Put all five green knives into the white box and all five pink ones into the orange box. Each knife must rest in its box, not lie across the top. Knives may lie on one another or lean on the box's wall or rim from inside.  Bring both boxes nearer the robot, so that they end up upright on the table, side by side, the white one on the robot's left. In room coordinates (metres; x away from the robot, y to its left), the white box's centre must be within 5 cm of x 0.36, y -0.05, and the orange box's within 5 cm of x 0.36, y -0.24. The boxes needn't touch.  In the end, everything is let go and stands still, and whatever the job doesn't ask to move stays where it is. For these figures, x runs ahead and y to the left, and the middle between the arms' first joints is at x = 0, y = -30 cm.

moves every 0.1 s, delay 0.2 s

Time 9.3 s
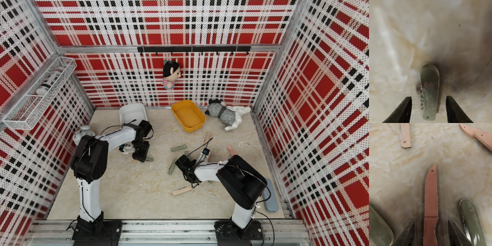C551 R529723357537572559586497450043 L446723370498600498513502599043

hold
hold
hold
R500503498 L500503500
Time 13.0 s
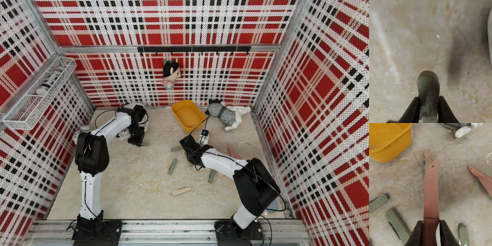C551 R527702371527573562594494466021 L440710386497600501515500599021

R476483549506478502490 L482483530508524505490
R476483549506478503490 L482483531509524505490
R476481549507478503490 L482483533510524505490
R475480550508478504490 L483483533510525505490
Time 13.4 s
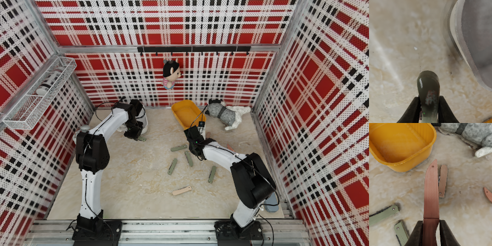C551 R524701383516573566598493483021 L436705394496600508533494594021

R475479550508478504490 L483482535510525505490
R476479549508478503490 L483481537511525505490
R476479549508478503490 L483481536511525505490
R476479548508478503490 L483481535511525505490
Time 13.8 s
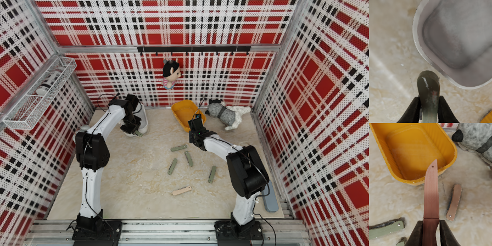C551 R521701395505573568600494499021 L433702400495599515550489586021

R476479547507478503490 L483481536511525505490
R477480546507478503490 L485485537511525505490
R478480545507478503490 L486489536511525504490
R479484542506478503490 L489499533510523504490
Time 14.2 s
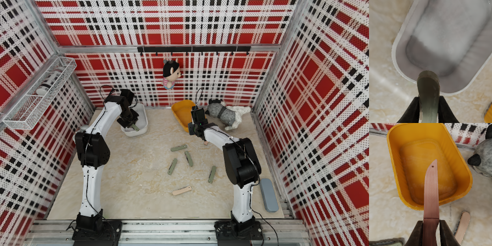C551 R517700410491571570598495518021 L428698411496597526569484570021

R479488540505478502490 L492506533510521503490
R479494538504478502490 L496513531509516501490
R479498537504478502490 L499517531509511500490
R480506533503480502490 L501519528508507499490
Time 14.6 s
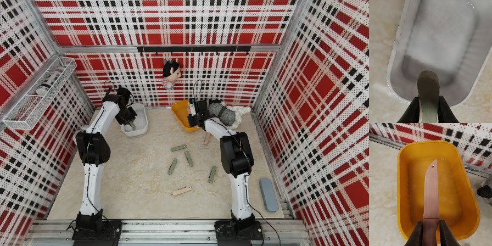C551 R513698425478568570594495535021 L424701417498596530582485556021

R482512529503482502490 L501521526508505499490
R484518522502486502490 L500523524507504499490
R485520517502489502490 L500523524506503499490
R487511511502492502490 L500514522507503499490
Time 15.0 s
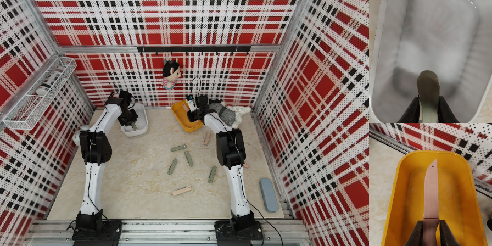C551 R510704436467567566587494549021 L425709421499595531585484551021

R489507509503495503490 L499510521507502498490
R491502508504496503490 L499504520508502498490
R491500509505497504490 L499503520507502498490
R491501510506497504490 L499506518506502499490
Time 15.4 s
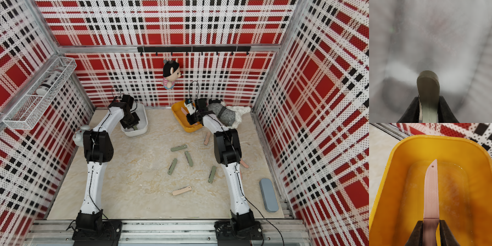C551 R509714438464570562584495554021 L425717423499595531585484550021

R491500509505497504490 L498506516505502499490
R492500508505497504490 L499501516506502499490
R492500506504497503490 L499496517507502499490
R493500506504498503490 L498495518507502499490
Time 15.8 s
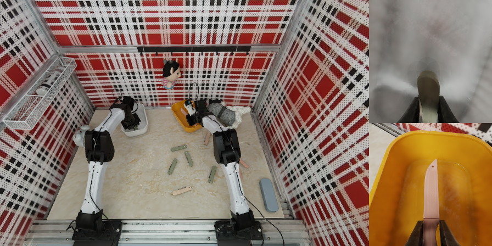C551 R508717439464569563584495554021 L425721424499595531585485550021

R493502505504498503490 L498497517506502499490
R493504505504498503490 L498499516506502499490
R494503504503498503490 L498496516506502499490
R494500504503498503490 L498494515506502499490
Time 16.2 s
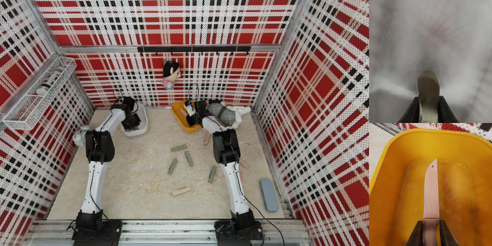C551 R508718439463568563584495554021 L425722424499595531585484550021

R494497504503498503490 L498495514506502499490
R493495504504498503490 L498495514506502499490
R494495504503498503490 L498495514506502499490
R494495504503498503490 L498495512505502499490
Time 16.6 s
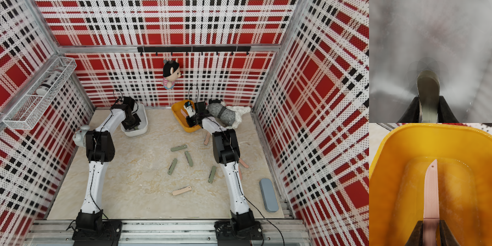C551 R508720439463568563584495554021 L425722425499595532585484550021

R494495504503498503490 L499495510504501499490
R495496503502498502490 L500496506
R497497502 L501497503
R498498501 L502497501
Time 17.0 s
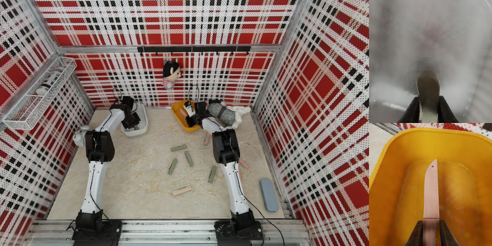C551 R507719440461566564583495555021 L425722428501593536586481548021

R499497502 L501497500
R499496502 L501498499
R500496502 L501498499
R500496501 L501498499
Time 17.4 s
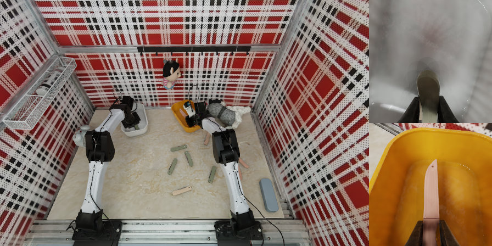C551 R507719440460566564583496556021 L425722428501593537586480548021

R500497501 L501498499
R500498500 L501498499
hold
hold
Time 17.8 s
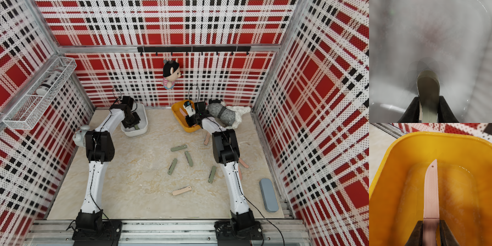C551 R506718440460565564583495556021 L425722428501593537586480548021

hold
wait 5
R500501499500500500522 L499498500500500500522
R500501499500500500522 L499499500500500500522
R500501499500500500517 L500498500500500500516
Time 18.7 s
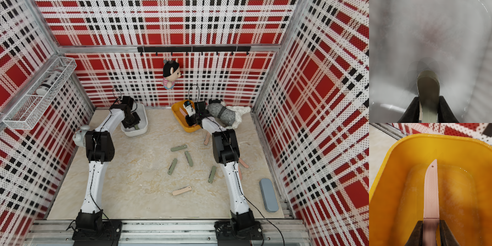C551 R506718440460565564583495556021 L425722428501593536586480548021

hold
hold
L499498501
R500488500500502500500 L499493501
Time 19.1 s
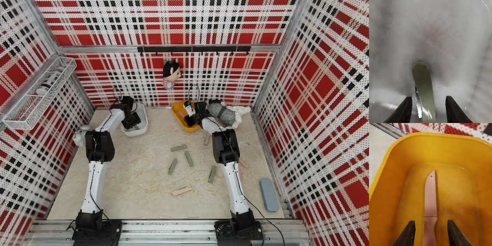C551 R506719440460566564583495556042 L425722428501593536586481548042

R501477500500503500500 L500488500501501501500
R503465496500508500500 L500480499502501501500
R507452494500512501500 L499474498503502502500
R511442488501517501500 L497468498504503503500
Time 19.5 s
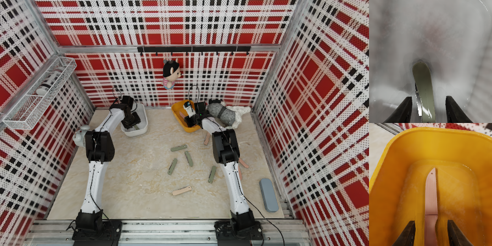C551 R507720439461567563583496556042 L425721428501593536586481548042

R512440482501519502500 L495461498506504504500
R515451475500521501500 L492461497507505505500
R518464471499522501500 L489465495506505506500
R522476468499522501500 L486470496507506507500
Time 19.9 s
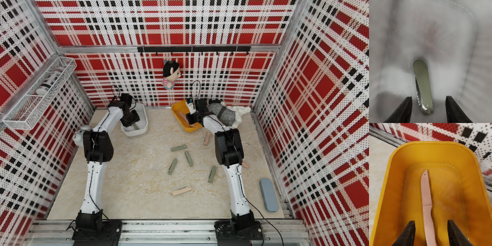C551 R511708435470568567589496544042 L424714427501592538587480546042

R523481469500523501500 L483474498508506508500
R523480471502523502500 L477478497508506508500
R522477473503523502500 L472477500509506508500
R522477473504523502500 L469479501510505508500
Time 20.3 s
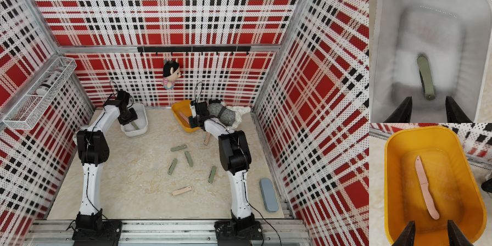C551 R517706423483572567596497528042 L423707424500591542590482539042

R523477473504523502500 L468481502510505508500
R524482472504523502500 L469485502510505508500
R524486471504523501500 L469486502509506507500
R524491471504523501500 L472491503509505506500
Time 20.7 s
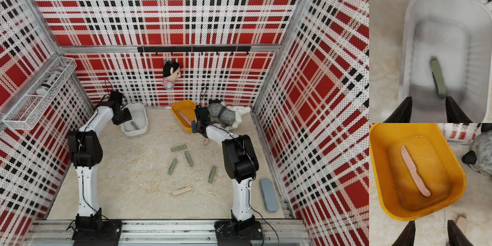C551 R523704412496574568599497510042 L415703423498588547593484535042

R523495471503523501500 L475494503508505505500
R521502475503524501500 L483498504507504504500
R519506480504523501500 L491498505506504503500
R514503487504518501500 L496496505506503502500
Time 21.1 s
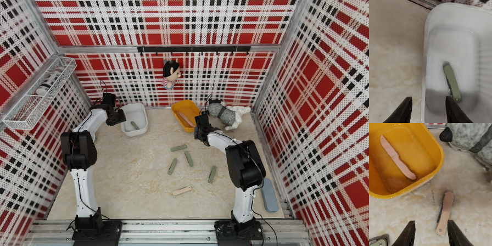C551 R530706401509575566600496491042 L407703422495586550594487531042

R511503493505516501500 L497493505505502502500
R509500498506514501500 L497491504505502501500
R507502499505513500500 L497490504504501501500
R506506499504511500500 L498490503504501501500
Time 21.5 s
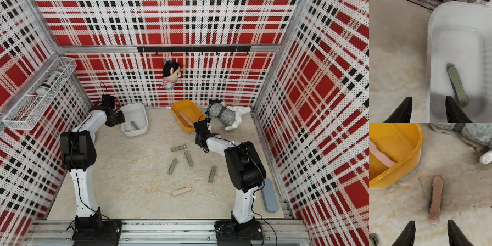C551 R534712396518576563597496477042 L406705422495585552595488529042

R505507499503509499500 L497491502504501501500
R505510499502508499500 L498492502503501501500
R504512499501507498500 L498494502
R503511499501506498500 L498498502
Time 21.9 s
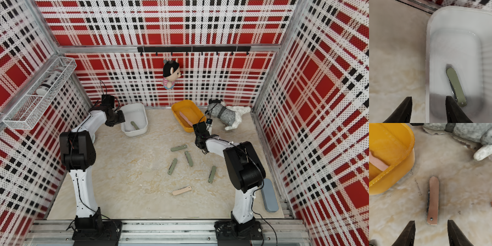C551 R535712395522574564595498469042 L406704422495584554595488528042

R503511499501506498500
R503510499501506498500
R504507500501505498500
R503505500501504498500
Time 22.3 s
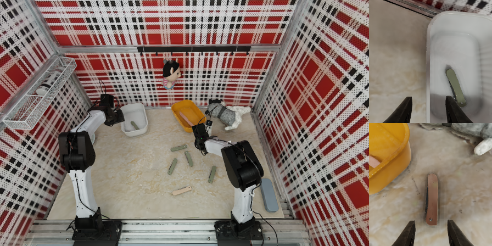C551 R535715395524574563594498467042 L405703423494583555595488528042

R503503500501504498500
R504503499501504498500
R504503499500503498500
R504503499500503497500
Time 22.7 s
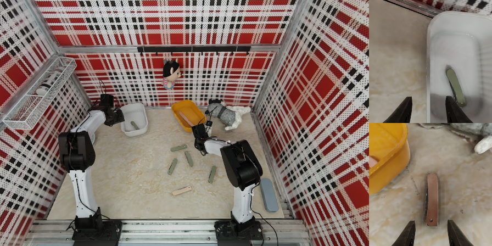C551 R535716395524574563594499466042 L405703423494583555595488528042

R503503499500503498500
R502502499
L500503499
L500503499
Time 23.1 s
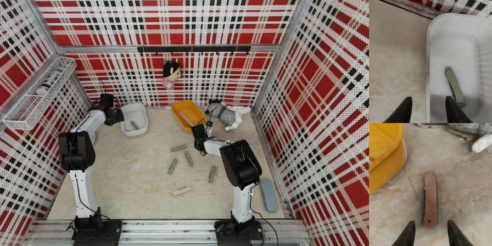C551 R536717395526574562593497464042 L405702423494583555595488527042

L500503499
L500503499
L500503499
R501503504 L502509498
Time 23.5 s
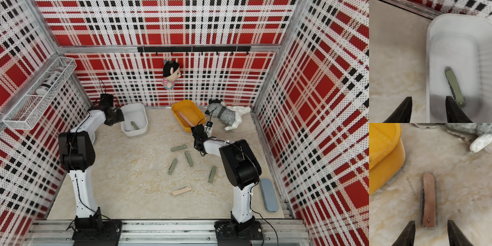C551 R536717395528573562593497462042 L405702423494583555595488527042

R502507508 L504515497
R503513514500498500500 L505524501500501500500
R503513519 L505528504
R502508521502498501500 L505525507500502499500
R502503521503498502500 L504527509
R500500520503497502500 L504529508
